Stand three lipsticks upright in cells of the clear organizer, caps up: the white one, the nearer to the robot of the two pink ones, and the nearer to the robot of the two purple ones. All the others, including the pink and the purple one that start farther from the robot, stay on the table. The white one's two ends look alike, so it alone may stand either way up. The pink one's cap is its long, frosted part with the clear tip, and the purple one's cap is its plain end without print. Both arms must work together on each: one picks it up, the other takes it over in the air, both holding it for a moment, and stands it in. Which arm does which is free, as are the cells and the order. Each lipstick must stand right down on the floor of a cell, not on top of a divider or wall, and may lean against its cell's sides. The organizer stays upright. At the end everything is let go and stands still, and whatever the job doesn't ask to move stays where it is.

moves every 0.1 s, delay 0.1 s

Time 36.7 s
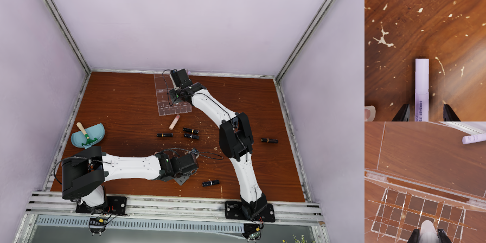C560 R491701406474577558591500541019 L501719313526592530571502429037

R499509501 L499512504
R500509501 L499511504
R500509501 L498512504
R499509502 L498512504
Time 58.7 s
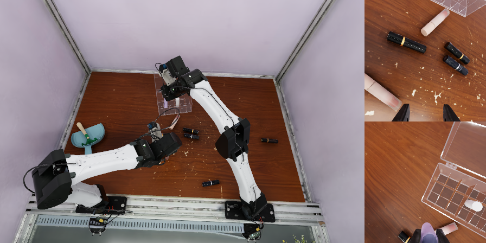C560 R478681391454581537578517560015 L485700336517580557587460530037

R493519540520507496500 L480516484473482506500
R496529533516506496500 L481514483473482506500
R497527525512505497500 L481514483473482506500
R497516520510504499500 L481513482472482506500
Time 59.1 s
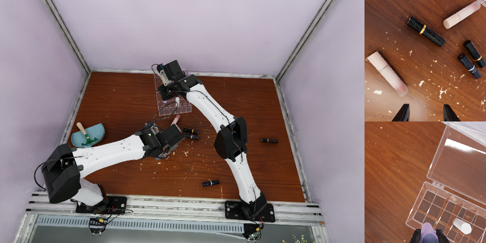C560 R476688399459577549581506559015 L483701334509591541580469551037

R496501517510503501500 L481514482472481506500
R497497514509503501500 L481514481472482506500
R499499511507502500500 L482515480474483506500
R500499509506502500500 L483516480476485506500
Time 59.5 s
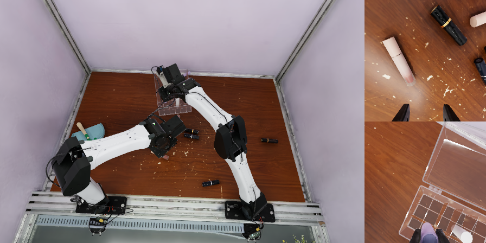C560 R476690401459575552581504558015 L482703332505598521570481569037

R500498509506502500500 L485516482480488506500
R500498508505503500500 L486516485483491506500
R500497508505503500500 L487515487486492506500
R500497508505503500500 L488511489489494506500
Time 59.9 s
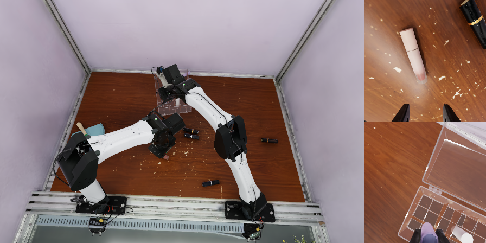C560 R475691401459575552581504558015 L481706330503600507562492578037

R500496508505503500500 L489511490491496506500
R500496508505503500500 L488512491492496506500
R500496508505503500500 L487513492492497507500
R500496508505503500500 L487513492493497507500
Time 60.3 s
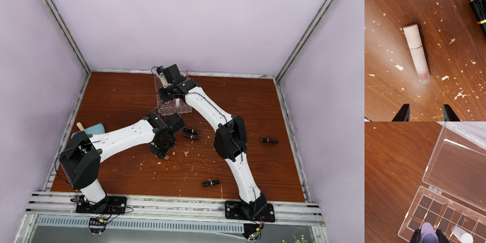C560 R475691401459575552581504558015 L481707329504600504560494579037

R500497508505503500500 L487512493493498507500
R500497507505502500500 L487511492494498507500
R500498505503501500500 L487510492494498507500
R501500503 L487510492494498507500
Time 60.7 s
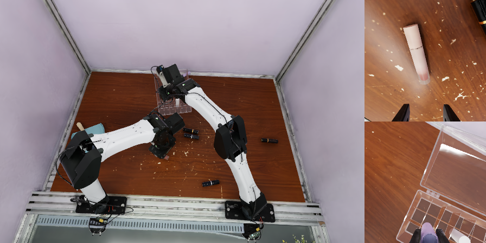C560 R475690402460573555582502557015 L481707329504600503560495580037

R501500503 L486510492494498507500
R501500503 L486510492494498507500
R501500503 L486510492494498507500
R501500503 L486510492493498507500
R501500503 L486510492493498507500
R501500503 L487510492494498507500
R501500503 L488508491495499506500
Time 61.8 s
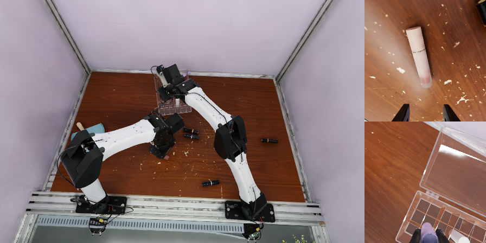C560 R475690403460573556582502557015 L481709329503600502559497580037

L490505493495499506500
R501502501 L490505493495499505500
R501502500 L490505493496499505500
R501502500 L490505493496499505500
R501502500 L490505493496499505500
R501502500 L490505493496499505500
R501502500 L490505493496499505500
R501502500 L491504494496499505500
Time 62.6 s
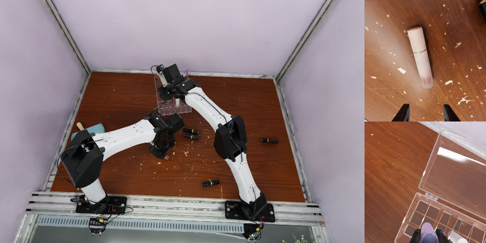C560 R475689403460572557582501557015 L480709329502600501559498580037

R501502500 L492504495496499504500
R501502500 L495503497498499503500
R501502500 L497501499
R501502500 L497501499
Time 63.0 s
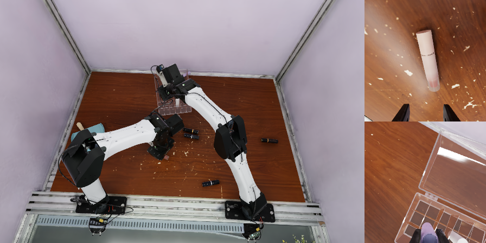C560 R475689403460572557582501557015 L479710327499600499559501581037

R501502499 L497501499
R501504500499501499500 L496503501499498502500
R502507501 L495504503499496502500
R502507502 L494505504499495501500
R502510502499501499500 L493506505499494501500
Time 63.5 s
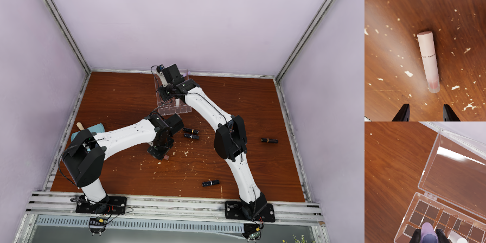C560 R475690403460572557582501557015 L478710328499600499557502582037

R501512501 L494507505500493501500
R500513501 L496506506500494500500
R500512501 L497507507500493500500
R499510501 L497507508500493500500
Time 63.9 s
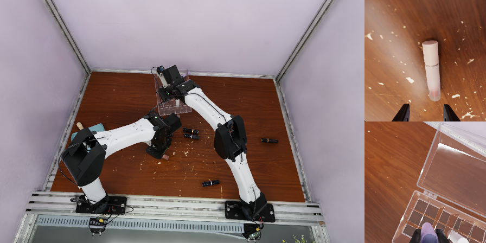C560 R476691403461573556582500557015 L476712329498600498552503585037

R500510501 L498507507500494500500
R500508501 L498507506501494500500
R500505501 L498508506501494500500
R499503501 L498508506501495500500
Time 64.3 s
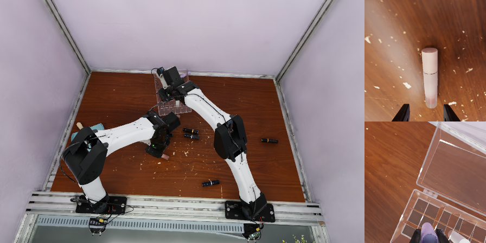C560 R476693403461573556582500557015 L475713330498600497546504588037

R499503501 L498509506501495500500
R500504500 L499509506501496500500
R500504500 L499509505
R500504500 L500509504
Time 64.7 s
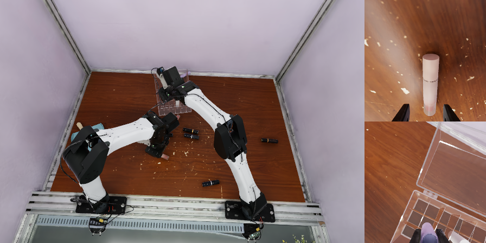C560 R476693403461573556582500557015 L474715331498600497542504590037

R500503500 L500510504
R500502501 L501509503
R500502501 L501510504
R500502501 L501510504
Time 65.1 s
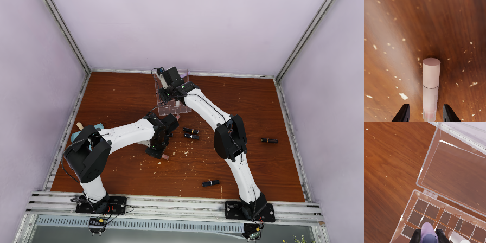C560 R476693403461573556582500557015 L474718331498600497542504591037

R499502500 L501509504
R499502500 L501510503
R500502500 L501510504
R500502501 L501510503
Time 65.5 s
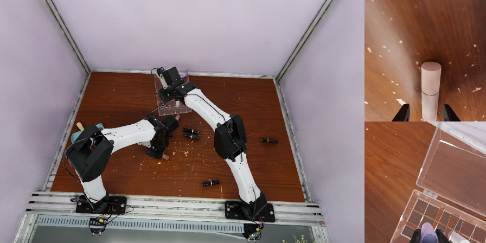C560 R476693403461573556582500557015 L474720331498600497542504591037

R500503501 L501510503
R500502500 L501510504
R500502500 L501509503
R500503500 L501507503
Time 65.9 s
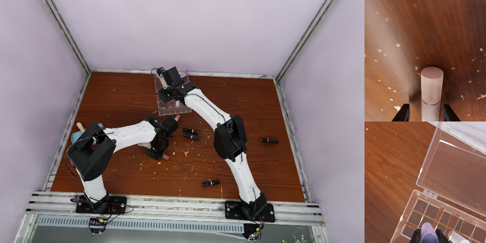C560 R476693403461573556582500557015 L474723331498600497542504591037

R500503501 L501504503
R500502500 L501502503
R500502500 L500502503
R499502500 L500502503
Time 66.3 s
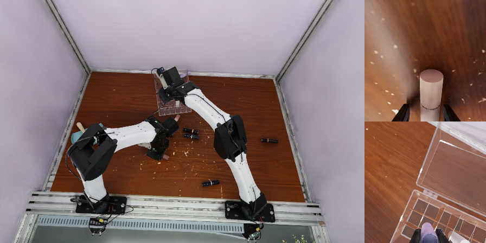C560 R476693403461573556582500557015 L474724331498600497542503591037

R500502500 L500502503
R500502500 L500502503
R500502501 L500502503
R500502500 L500502503
R500502500 L500502502
R500502500 L500501502
R500500500 L500500500
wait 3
R501503500 L500500500500500500495
R501506501 L500500500500500500495
R501507501499501500500 L500500500500500500492
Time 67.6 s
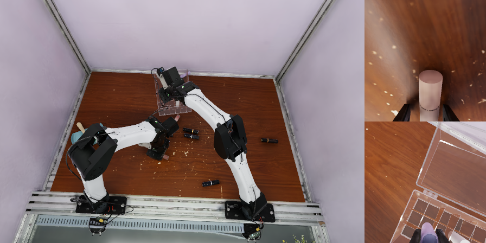C560 R476694403461573556582500557015 L474724332498600497541503591034

R500509500 L500500500500500500492
R500510500 L500500500500500500492
R500511500 L500500500500500500492
R500510500 L500500500500500500492
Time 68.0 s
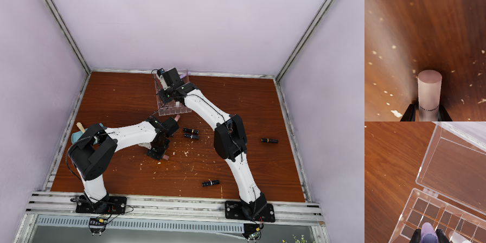C560 R476696403462573556582500557015 L474724332498600497541503591023

R499508501 L500500500500500500492
R499508502 L500500500500500500492
R499508501 L500500500500500500495
R499508502 L500500500500500500495
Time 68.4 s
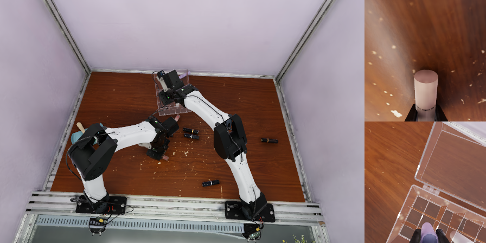C560 R476698403462574556582500557015 L474724332498600497541503591018

R499509501 L500500500500500500506
R500509501
R499510501
R499510501
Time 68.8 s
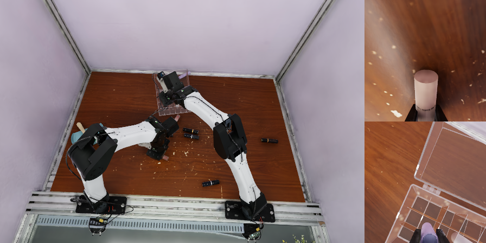C560 R476700403462574556582500557015 L474724332498600497541503591018

R499509501
R499511501
R500512501
R499511501
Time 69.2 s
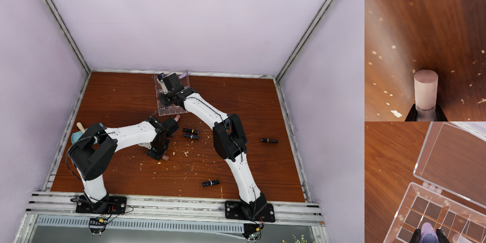C560 R476702403462573556582500557015 L474724332498600497541503591018

R499511502
R499512501
R500515500
R500516500
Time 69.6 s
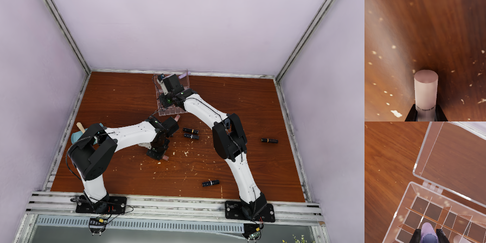C560 R476704403461573557582500557015 L474724332498600497541503591018

R499515501
R499516501
R499517501
R500519501
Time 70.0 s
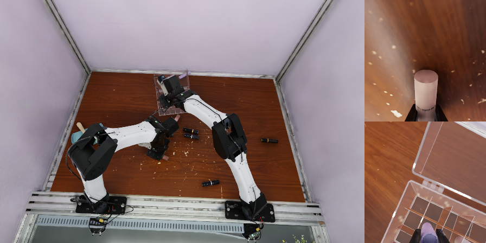C560 R476705403461572557582500557015 L474724332498600497541503591018

R500517500
R500515500
R500514500
R500515500
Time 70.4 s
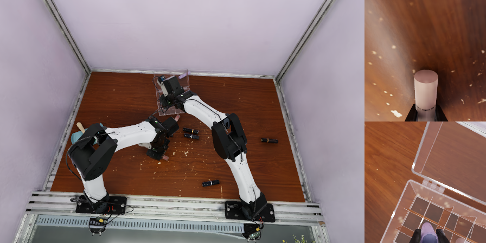C560 R476706404461572557582500557015 L474724332498600497541503591018

R500514500
R500514500
R500514500
R500514500
R500512499
R501508500
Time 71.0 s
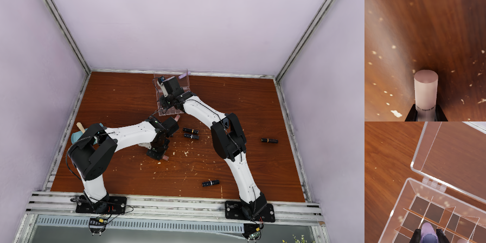C560 R476708404461572557583500557015 L474724332498600497541503591018

R501505499
R501505499
R500505499
R501505499
R501505499
R501505499
R501505499
R501506499
R501505499
R500505498
R500505498
R501505498
R501505499
R501505499
R501505498
R501505498499500499522
R501505498499500499522
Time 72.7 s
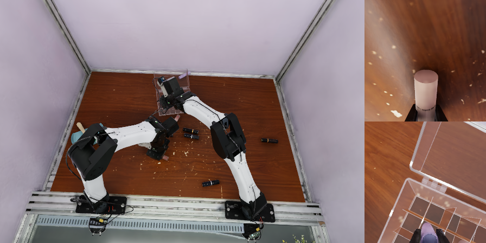C560 R475708404461572557583500556019 L474724332498600497541503591018

R501505499499500499514
R501502499
hold
hold
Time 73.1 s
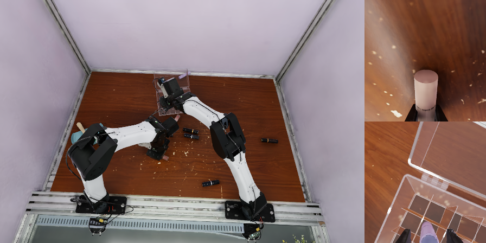C560 R476710404462573556583500556037 L474724332498600497541503591018

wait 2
R501485500 L497488499499501499500
R500472500 L495475499499502498500
R504466487503501503500 L487471499497505494500
R507462475508502507500 L482466499496509489500
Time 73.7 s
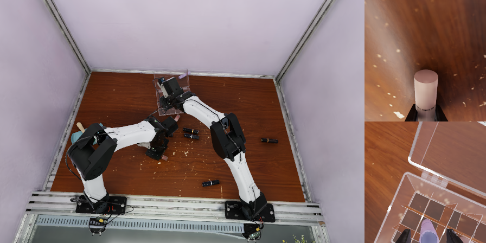C560 R476708403462574556583500556037 L473723331498600496541505591018

R513464464511504509500 L480466499496512486500
R508454464516504513500 L479472494495514485500
R503455464518503514500 L481478490493516486500
R503459466519504515500 L483481489493517485500
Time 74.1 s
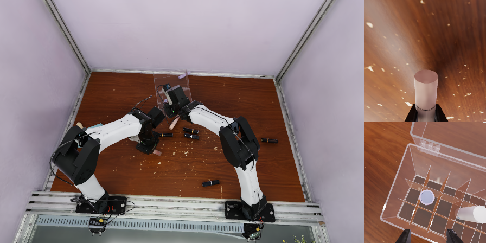C560 R482706390462570560585500553037 L465715334509599492546503589018

R500461482517504514500 L491483491495514488500
R500456484518504515500 L497483493496514488500
R500453480520505516500 L502481496496515487500
R504456469520505516500 L503479501495515485500
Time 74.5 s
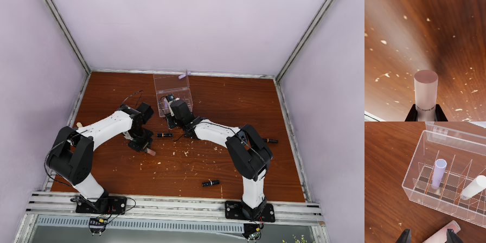C560 R484704379459561568586500551037 L460713333517597484555504584018

R499457478517503514500 L504480503497512487500
R497455480517504515500 L509483504496512487500
R499455477518504516500 L513485503494513487500
R503459467518505515500 L516483507494513485500
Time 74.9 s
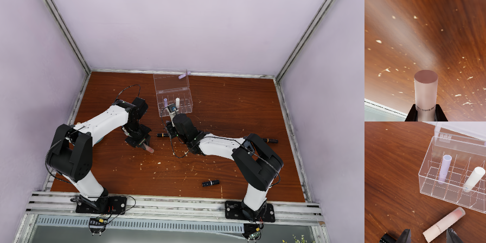C560 R485701369456549575586500550037 L460709335526594478562501578018

R500461475515504513500 L513485505495511487500
R498458477516504514500 L515484504495511487500
R500458475517505515500 L519483506494511486500
R503461467517505515500 L522482511494512485500
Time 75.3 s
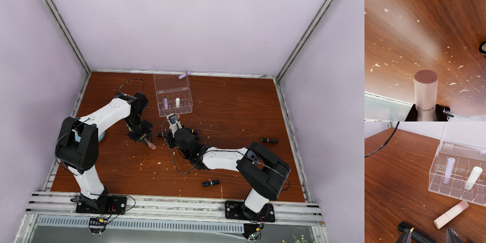C560 R484697358454537581587500550037 L464707339533590471569498572018

R501464475514504513500 L518484507495509487500
R501462480514505514500 L517484503495509488500
R502464483514505513500 L517484501494508489500
R504468482513505512500 L518484504495507489500
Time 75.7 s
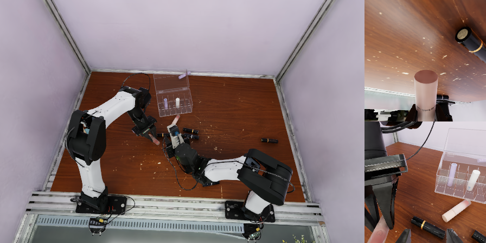C560 R484693348453525585587501549037 L468705343539585464575494566018

R501470482512503511500 L516486503495507490500
R502473491509503509500 L512487498496505492500
R501478493508503508500 L512487498496505493500
R500484493507503506500 L512488498496505493500
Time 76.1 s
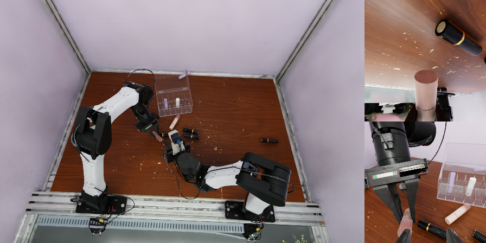C560 R484689342453514587588503547037 L472703346542581459577492563018

R499489491507502505500 L514488501497505493500
R499492491506502505500 L514489500497505493500
R500491495506502504500 L512489498497504494500
R499491498505502504500 L511489497497503494500
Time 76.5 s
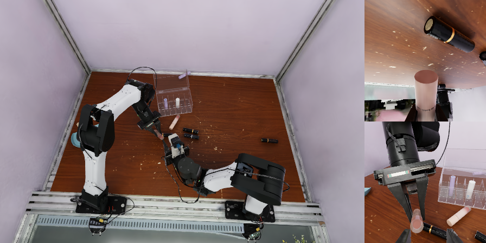C560 R483688339454508588589503546037 L474703348544579457578490561018

R498493502504501504500 L511489497496503494500
R497494502503501503500 L511489497497503494500
R498493501503500503500 L509490497498503495500
R498490501503500503500 L508490495498502496500
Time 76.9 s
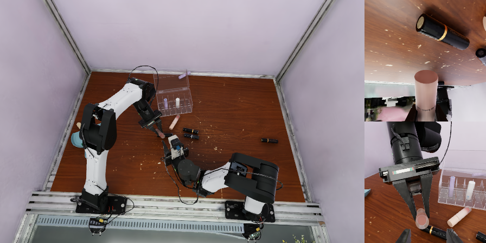C560 R483689340454506589589504545037 L475702349545577455579489560018

R499489501503500503500 L507490495498502496500
R499491501 L507491496498502496500
R499492500 L507491496498502496500
R499493500 L507492496498502497500
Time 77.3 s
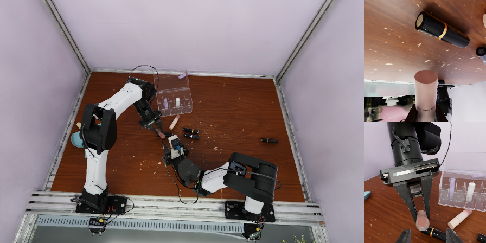C560 R482688340454504589589504545037 L475702349545577455579489560018

R499493500 L507492495499502497500
R499494501 L507492496499501497500
R499494501 L507492495499501497500
R499494500 L507492495499502497500
R499493500 L507492495499502497500
R499493500 L507492495499501497500
R499493501 L507492495499501497500
R499493501 L507492495499501497500
R499493501 L507492495499502497500
R499493500 L507492495499502497500
R499493500 L506492496499501497500
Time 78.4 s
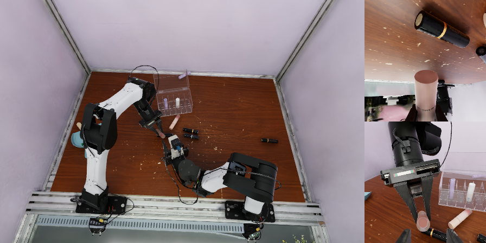C560 R482688340454504589589504545037 L475702349545577454579489560018

R499494500 L505492497499501497500
R499494501 L505492497499501497500
R499494501 L504493497499501497500
R499494500 L504493497
R499494500 L504493497
R499494500 L504493497
R499494500 L504493497
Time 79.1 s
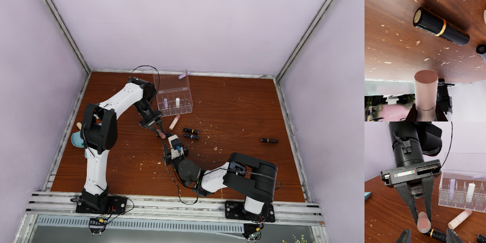C560 R482688340454504589589504545037 L476701348546576454579489560018

R499494500 L504494498
R499494500 L503495499
R499495500 L502497499
R499495501 L501498499
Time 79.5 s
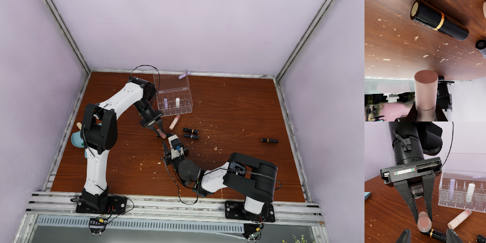C560 R482688340454504589589504545037 L476700348547575453580488559018

R499495500
R499495500
R499496501
R495497504500499502506
R491499508501498503506
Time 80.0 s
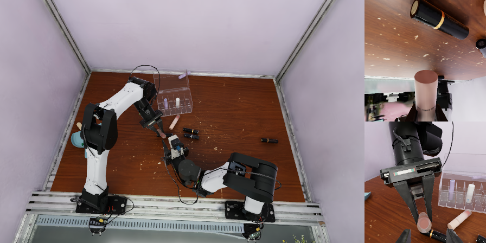C560 R482688340454503589589504545038 L477700348547575453580488559018

R488502511501498504500
R487505512501498503500
R490502509500498503500
R490499507501497503500
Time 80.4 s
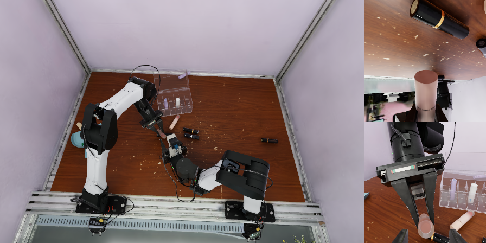C560 R480691342455503589589504545042 L477700348547575453580488559018

R491499506501497503500
R491502507500498503500
R492503506
R492501506500498502500
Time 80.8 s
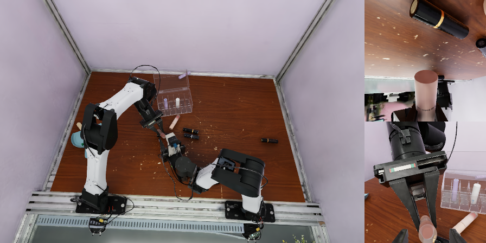C560 R479692344454502589589505545042 L477700348547575453580488559018

R492501507500498502500
R493501506500498502500
R493501504500498502500
R494499502500498502500
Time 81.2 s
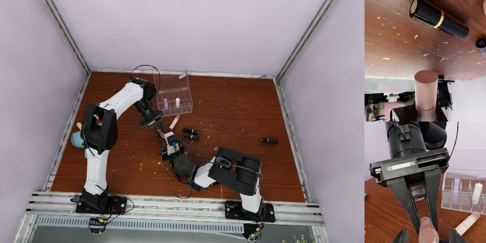C560 R478693346454502589589505545042 L477700348547575453580488559018

R495498502500498502500
R495497502500498502500
R496497502500498502500
R496497502
R496498502
R496498502
R496498502
R496498502
R496498502
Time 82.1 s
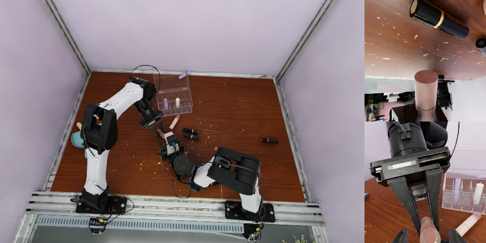C560 R478693346454502589589505546042 L477700348547575453580488559018

R496498501
R497499500
hold
hold
